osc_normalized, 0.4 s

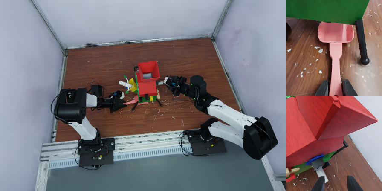R 269 -112 184, 70 66 -27, 68 -50 54, 29. L 234 144 13, 12 -85 -51, -98 -17 5, 19. Camera -199 45 936, 46 -2 -89, -9 -100 -2

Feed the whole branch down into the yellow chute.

[0.000, 0.000, 0.000, 0.000, 0.000, 0.000, 0.34, -0.010, 0.035, 0.030, 0.003, 0.014, -0.006, 0.60]
